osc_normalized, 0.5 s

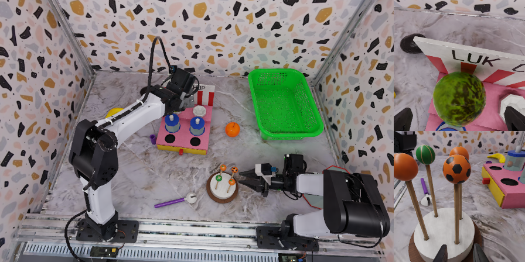R 185 -154 69, 13 98 -18, 99 -14 0, 26. L 462 108 169, 69 11 -71, 14 -99 -2, 93. Camera -102 14 843, 53 0 -85, 4 -100 2

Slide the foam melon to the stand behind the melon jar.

[0.038, 0.087, 0.046, 0.016, -0.009, -0.018, 0.46, 0.103, -0.009, -0.221, -0.021, -0.034, -0.012, -1.00]
